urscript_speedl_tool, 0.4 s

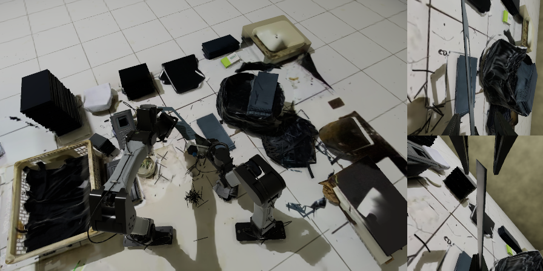R -46 823 473, -60 0 80, 53 -74 40, 2. L -142 763 508, 40 63 67, 55 -75 38, 38. Camera 987, -2 87 50, 100 2 0

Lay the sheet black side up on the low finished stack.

speedl(in_tool([0.000, 0.000, 0.000, 0.00, 0.00, 0.00]), a=5) # right
rq_move(255) # right
speedl(in_tool([0.000, 0.000, 0.009, 0.01, 0.00, 0.00]), a=5) # left
rq_move(151) # left
